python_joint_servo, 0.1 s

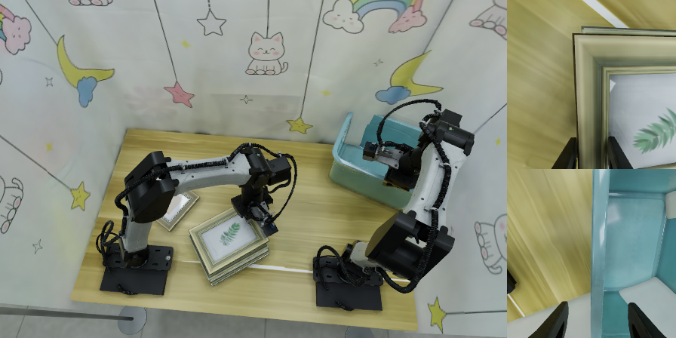R joints -27 79 77 -82 -11 -95, 231 -391 206, 18 11 -98, 92 -37 13, 54. L joints -63 114 89 -71 14 84, 123 -21 85, -27 -2 -96, -54 83 14, 26. Camera -162 -40 955, 46 3 -89, 7 -100 1
right.servo_j([-0.467, 1.370, 1.348, -1.429, -0.183, -1.654])
right.gripper.move(0.054)
left.servo_j([-1.100, 1.998, 1.551, -1.236, 0.251, 1.470])
left.gripper.move(0.026)

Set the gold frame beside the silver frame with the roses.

left.servo_j([-1.101, 1.993, 1.591, -1.299, 0.255, 1.467])
left.gripper.move(0.000)
